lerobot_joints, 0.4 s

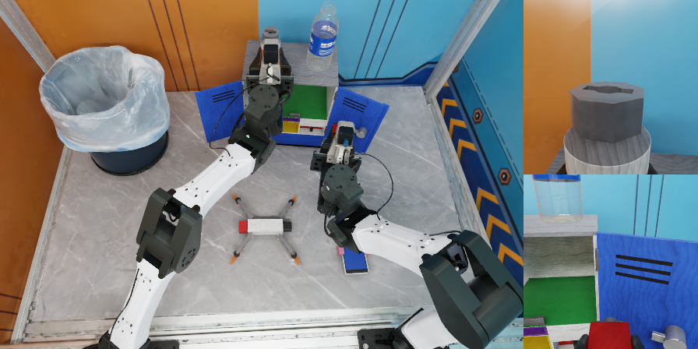R joints 31 95 43 51 44 1, 436 -179 220, 97 -22 -1, -22 -97 0, 26. L joints -37 140 122 32 -32 6, 601 -33 314, 98 -7 20, -8 -100 2, 44. Camera 2 18 860, 47 -3 -88, -5 -100 0
{"right_j1.pos": 30.7, "right_j2.pos": 95.3, "right_j3.pos": 43.4, "right_j4.pos": 51.3, "right_j5.pos": 43.6, "right_j6.pos": 0.6, "right_grip.pos": 28, "left_j1.pos": -36.8, "left_j2.pos": 139.8, "left_j3.pos": 121.6, "left_j4.pos": 32.0, "left_j5.pos": -31.8, "left_j6.pos": 6.4, "left_grip.pos": 47}

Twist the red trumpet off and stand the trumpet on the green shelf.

{"right_j1.pos": 30.7, "right_j2.pos": 95.3, "right_j3.pos": 43.4, "right_j4.pos": 51.3, "right_j5.pos": 43.6, "right_j6.pos": 0.6, "right_grip.pos": 17, "left_j1.pos": -36.8, "left_j2.pos": 139.9, "left_j3.pos": 121.5, "left_j4.pos": 32.1, "left_j5.pos": -31.8, "left_j6.pos": 6.4, "left_grip.pos": 75}
